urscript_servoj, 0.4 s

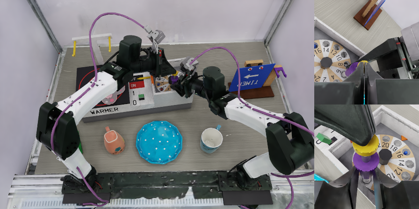R joints 28 82 46 20 -21 -5, 351 -48 186, 61 75 -25, 77 -64 -1, 20. L joints -33 96 82 -8 31 -17, 357 -35 270, 39 -86 -31, -73 -50 46, 0. Camera -193 7 938, 51 2 -86, -1 -100 -3
servoj([0.4898, 1.4296, 0.7943, 0.3545, -0.3699, -0.0957]) # right
rq_move(197) # right
servoj([-0.5690, 1.6777, 1.4241, -0.1321, 0.5476, -0.3041]) # left
rq_move(255) # left

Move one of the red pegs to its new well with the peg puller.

servoj([0.4898, 1.4187, 0.8057, 0.3566, -0.3865, -0.1018]) # right
rq_move(255) # right
servoj([-0.5694, 1.6845, 1.4113, -0.1721, 0.5431, -0.2973]) # left
